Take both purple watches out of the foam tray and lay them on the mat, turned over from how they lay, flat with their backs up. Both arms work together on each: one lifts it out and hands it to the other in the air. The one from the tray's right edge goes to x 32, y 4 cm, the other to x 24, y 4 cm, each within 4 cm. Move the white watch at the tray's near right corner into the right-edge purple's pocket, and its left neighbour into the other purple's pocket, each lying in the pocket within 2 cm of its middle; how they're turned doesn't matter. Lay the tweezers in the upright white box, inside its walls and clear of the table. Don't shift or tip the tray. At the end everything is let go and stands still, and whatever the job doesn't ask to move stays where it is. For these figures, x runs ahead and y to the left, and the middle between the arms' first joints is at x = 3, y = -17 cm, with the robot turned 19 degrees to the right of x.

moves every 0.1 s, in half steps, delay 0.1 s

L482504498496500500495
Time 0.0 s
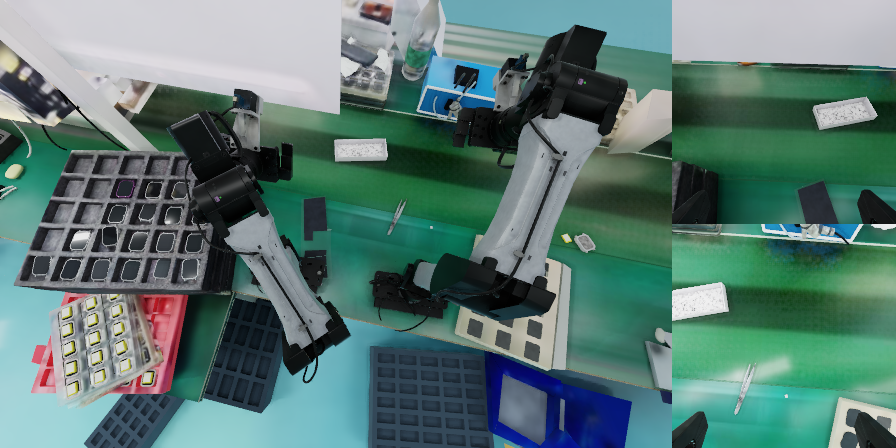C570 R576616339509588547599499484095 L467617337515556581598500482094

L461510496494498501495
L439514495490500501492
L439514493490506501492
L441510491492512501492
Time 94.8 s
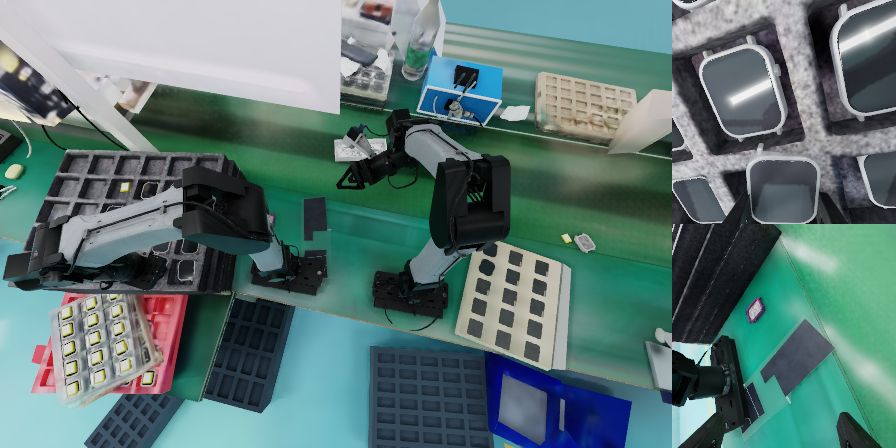C570 R508663339422562491545566560072 L398656280486598513594517470041

L510542483497498494490
L512542482498498496490
L512542482498498500490
L512544482496498502490
L514544484
L500500500500500500490
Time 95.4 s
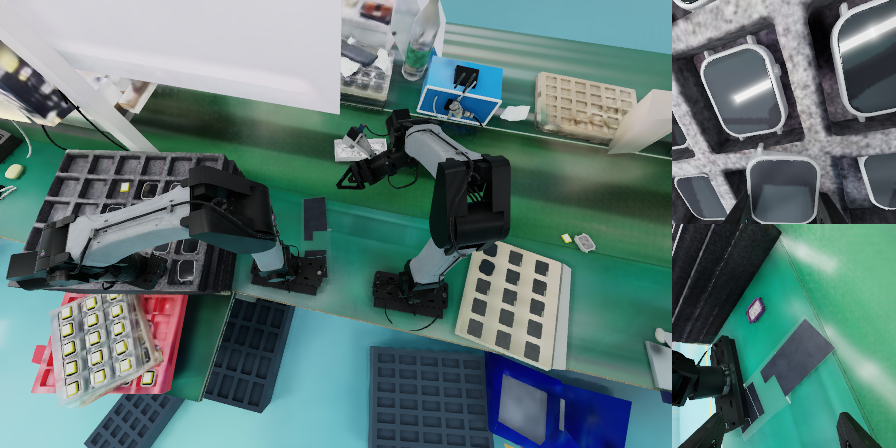C570 R508663339422562491545566560072 L398655280483598512593520470041

L500500500500500500490
hold
hold
hold
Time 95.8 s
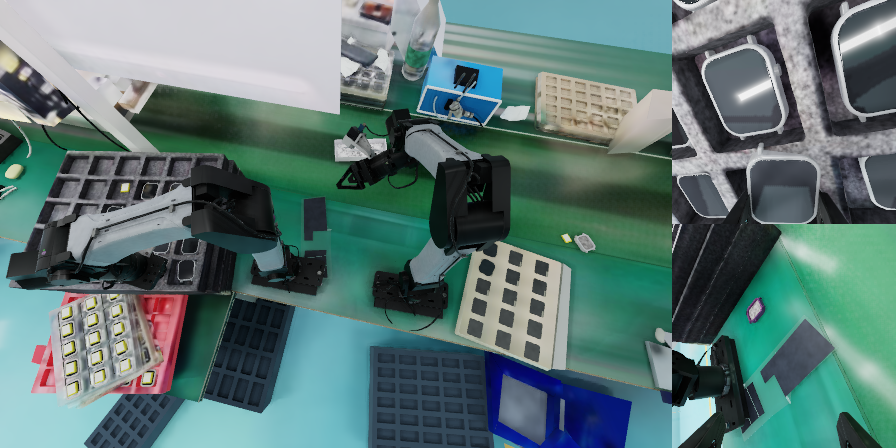C570 R508663339422562491545566560072 L398655279482598512593520470041

L502508500
L504514500
L506518499
L508518499500500504490
L508518501501500506490
L508516501501500508490
L508516501501500508490
L508516501501502508490
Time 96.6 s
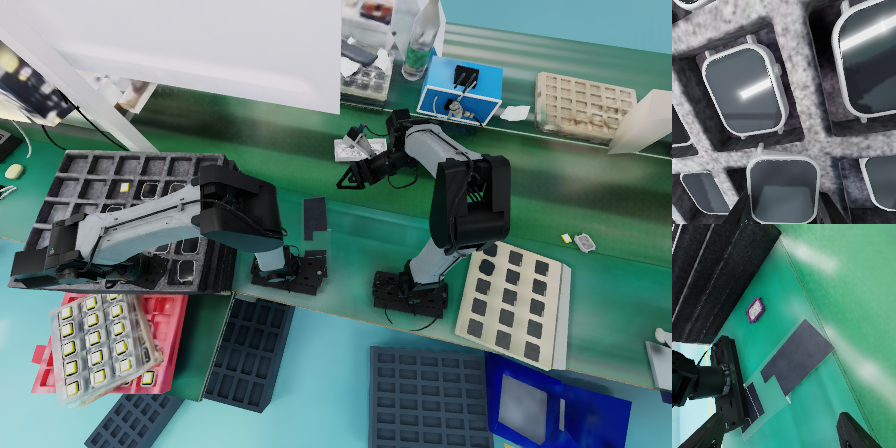C570 R508663339422562491545566560072 L397655279477597511592525470041

L519520504502502502490
L527526507504504498490
L531528508504504496490
L533528508504504496490
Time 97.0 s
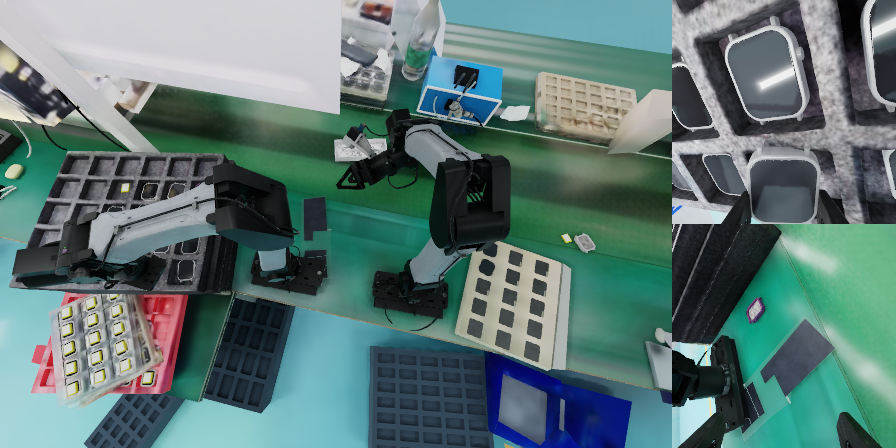C570 R508663339422562491545566560072 L395653279469595509590532470041

L531526508504504498490
L531526508504506498490
L529526509504506498490
L529528509503506494490
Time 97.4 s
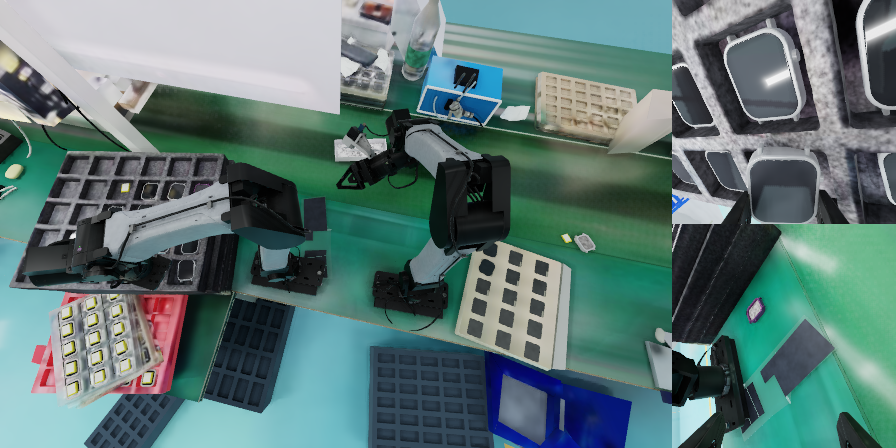C570 R508663339422562491545566560072 L396653279463593508588537470041

L527530509505506489490
L527532509505506487490
L527532509505506487490
L527532509505506487490
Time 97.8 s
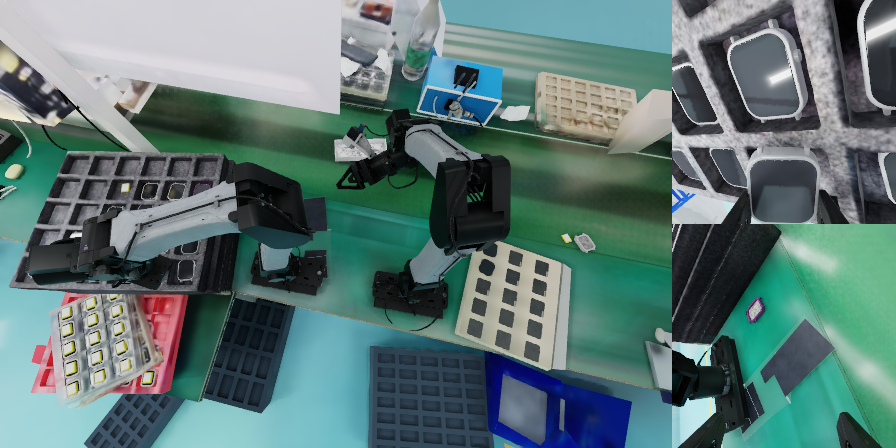C570 R508663339422562491545566560072 L396653279462592508587539470041

L525526507505506487490
L519516504503506492490
L519514504503504492490
L516514502501504492490
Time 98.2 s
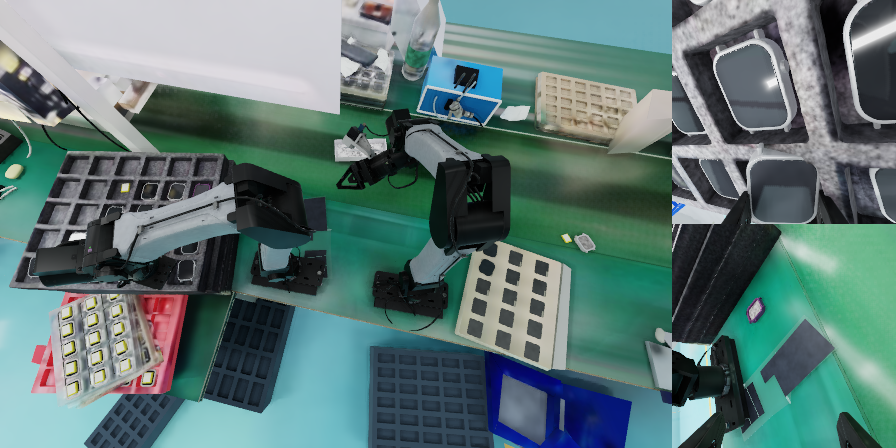C570 R508663339422562491545566560072 L397655279463592510587538469041

L516512502501502492490
L516512502501502492490
L516512502501502492490
L516512502501502492490
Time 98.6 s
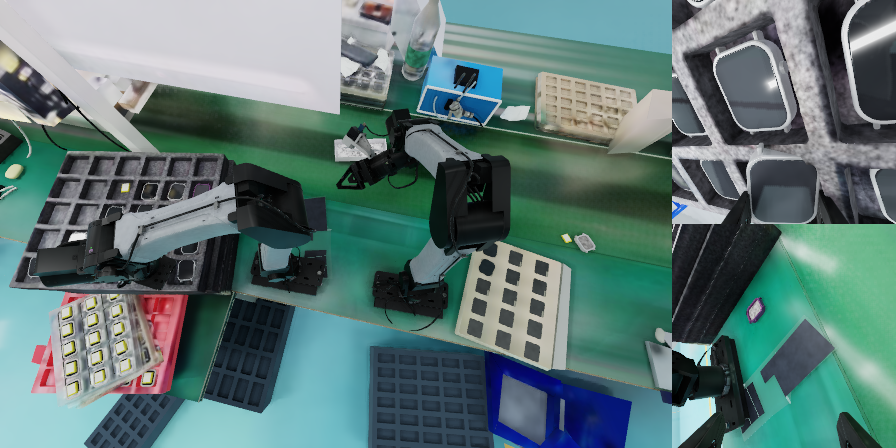C570 R508663339422562491545566560072 L397655279463592510587539469041

L512508499501496492505
L509506493501494492500
L507506493501494492500
L505502489501492492500
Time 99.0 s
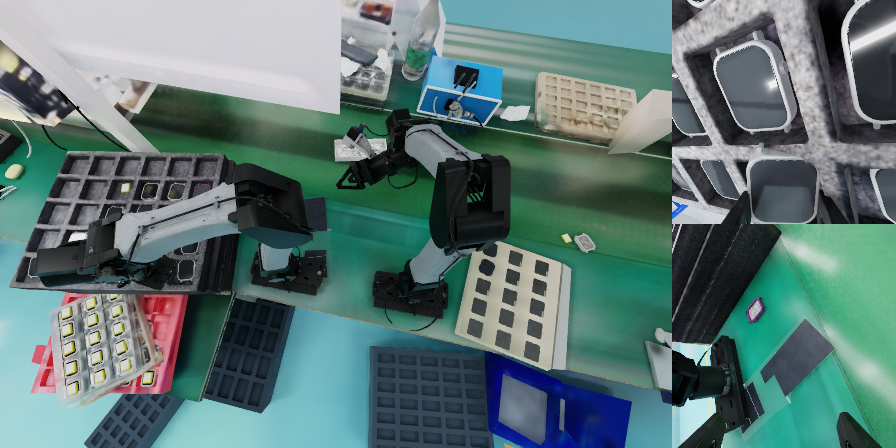C570 R508663339422562491545566560072 L397655279462592511587539469041

L500500486499490492500
L500500484499488492500
L500494484497488492500
L498486484497486494500
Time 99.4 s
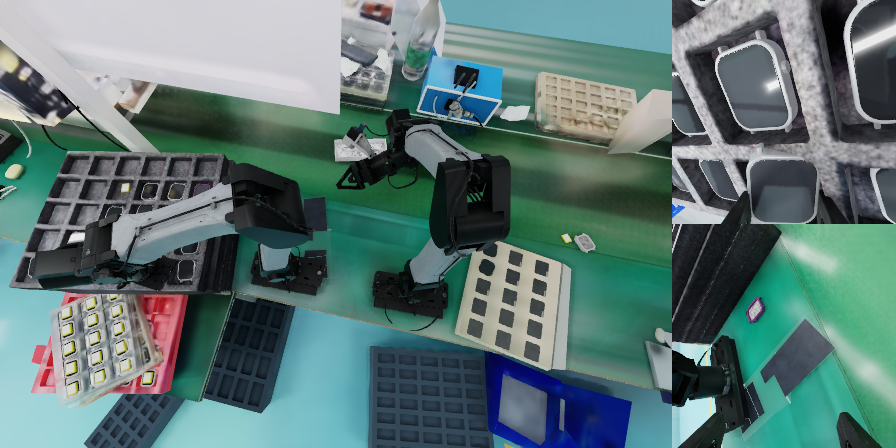C570 R508663339422562491545566560072 L397655279464592512588538470041

L498486484495488494500
L500480484495488494500
L498474484495490494500
L498472484495490494500
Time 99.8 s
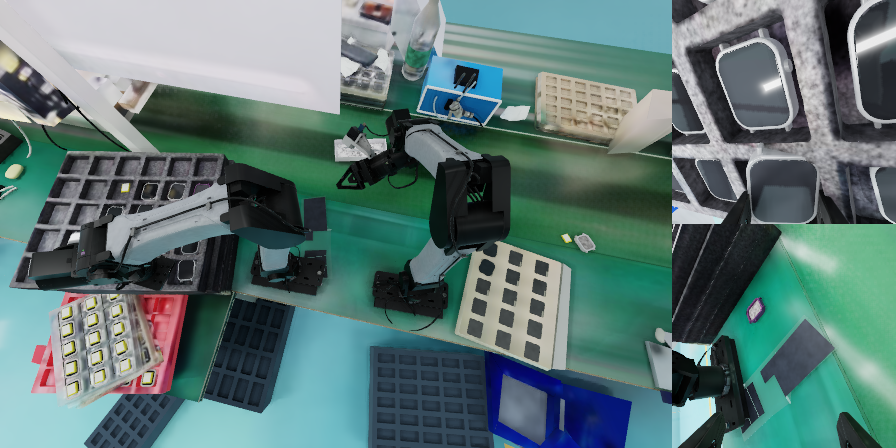C570 R508663339422562491545566560072 L397655279466593512589536473041

L496468486495490494500
L492466487496490496500
L490466487496490498500
L488464487496490500500
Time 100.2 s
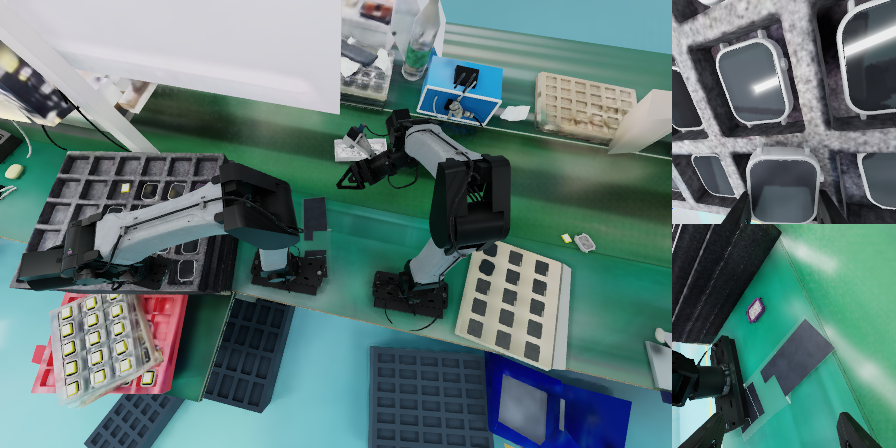C570 R508663339422562491545566560072 L399653279471595511592531474041

L484462488496490502500
L480462486496492504500
L470458485497492508500
L468456486495492509500
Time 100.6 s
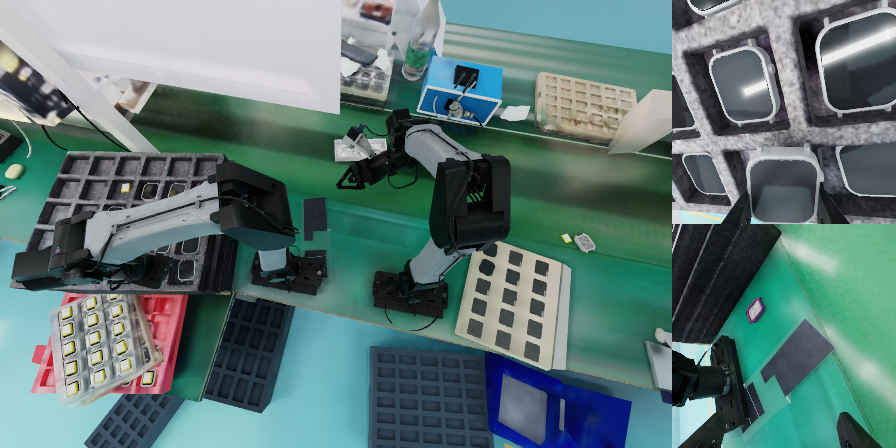C570 R508663339422562491545566560072 L401651279478597512594525476041

L466458486495492511500
L466464486495492513500
L468470488495492513500
L466472488494494515500
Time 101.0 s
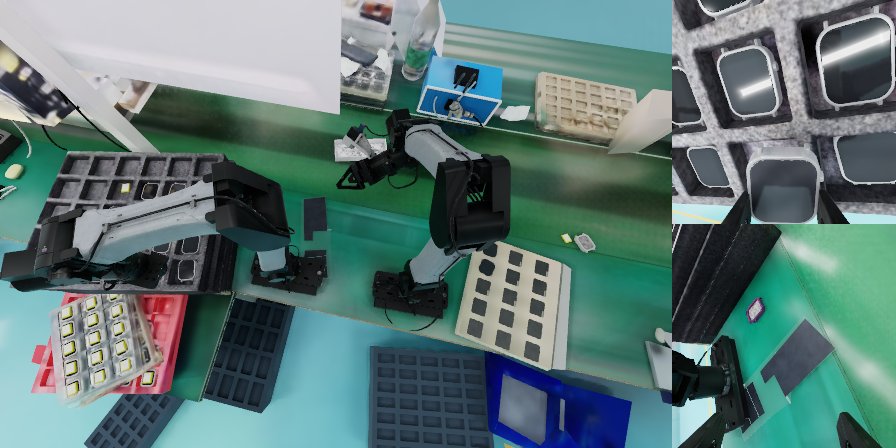C570 R508663339422562491545566560072 L401649279480597512595523477041

L464472486494494515500
L462470486494494517500
L466476488494496515500
L477486491495496511500
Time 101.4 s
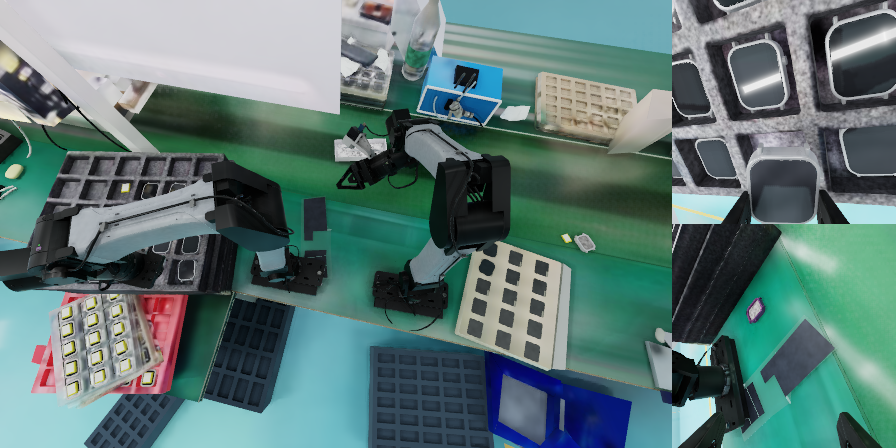C570 R508663339422562491545566560072 L400647278477597511594524478041

L485494496497498506500
L490496497
L494498501
hold
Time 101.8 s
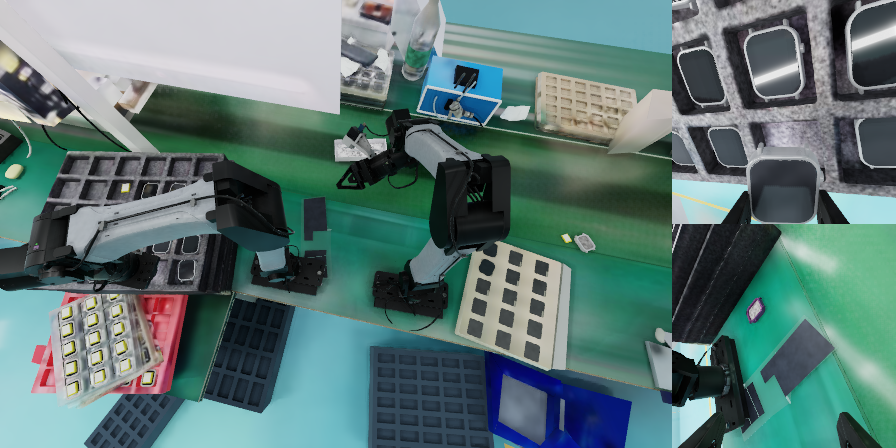C570 R508663339422562491545566560072 L398646277474596509594527479041

hold
hold
hold
L490500517502498498500
L480500535500496498506
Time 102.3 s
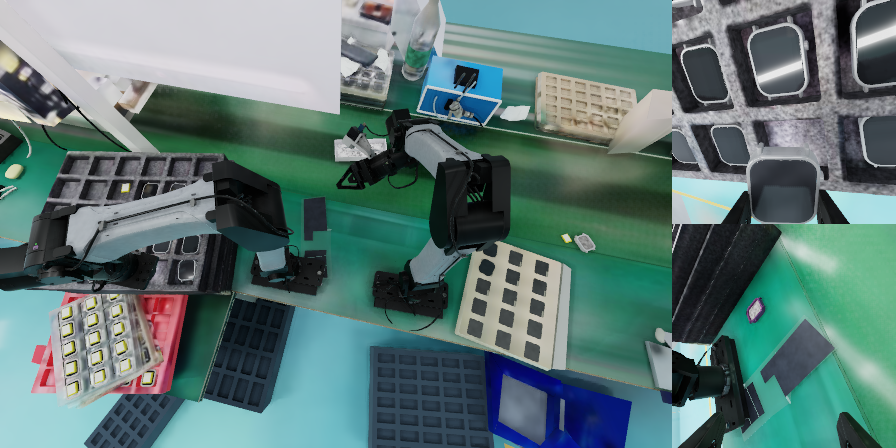C570 R508663339422562491545566560072 L397646277474596509594527480041

L464500554500494496500
L455500568500490496500
L451498566500486496500
L449500566499482494500
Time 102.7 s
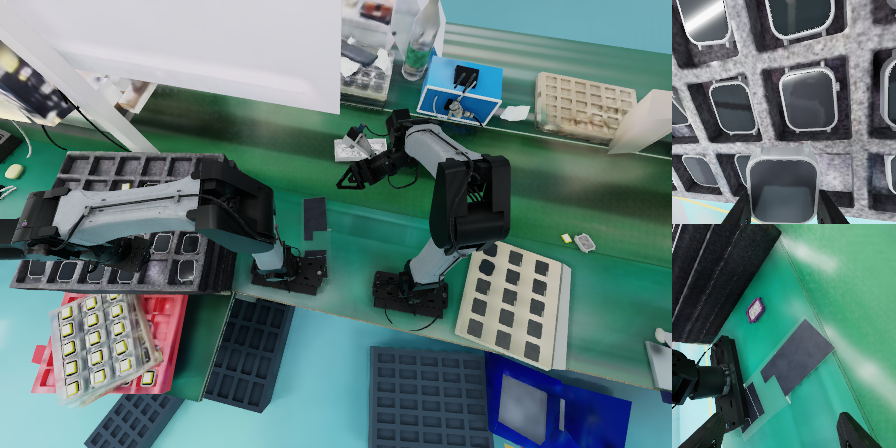C570 R508663339422562491545566560072 L392646286476597508594525479041

L451498564499480494500
L453500566499480494500
L457502565499482492500
L459502565499482492500
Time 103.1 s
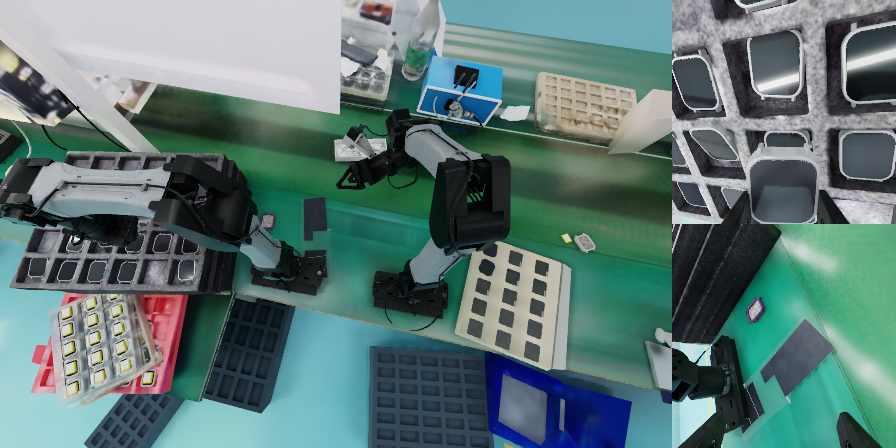C570 R508663339422562491545566560072 L382646298476597507596524484041

L459504565497482492500
L461504565497482490500
L463504565497482490500
L463504565497484490500
